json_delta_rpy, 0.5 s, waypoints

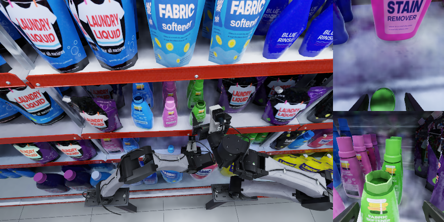R 212 -139 415, 98 20 -1, 20 -98 2, 87. L 232 -117 32, 78 -7 -62, -8 -100 1, 49. Camera -136 -3 969, 54 1 -84, -3 -100 -3

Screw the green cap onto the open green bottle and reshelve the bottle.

{"right": {"position": {"x": 16.1, "y": 15.1, "z": 2.4}, "rotation": {"roll": 1.0, "pitch": 0.1, "yaw": 3.5}, "grip": 0.94}, "left": {"position": {"x": 5.1, "y": 4.3, "z": -10.6}, "rotation": {"roll": 0.7, "pitch": 0.0, "yaw": -0.9}, "grip": 0.54}}
